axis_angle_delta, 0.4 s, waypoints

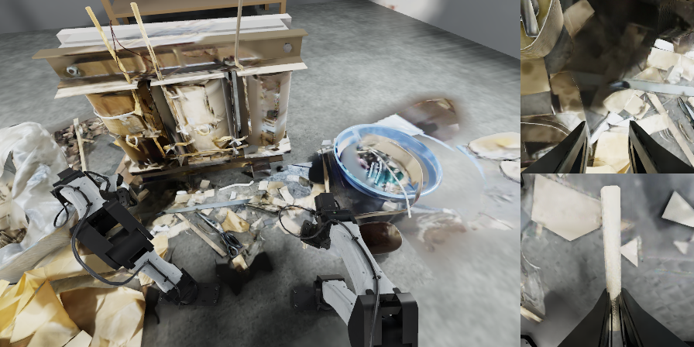R 177 -178 78, 15 23 -96, -28 -92 -27, 10. L 257 481 153, 39 -7 -92, 32 -92 21, 36. Camera -126 -25 829, 63 3 -78, 4 -100 -1

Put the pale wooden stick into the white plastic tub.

right position: 2.1 5.8 3.9; rotation: 0.89 -0.40 0.22 11.5; gripper: 0.0
left position: -1.3 -7.5 0.3; rotation: -0.69 0.15 -0.71 11.0; gripper: 3.6
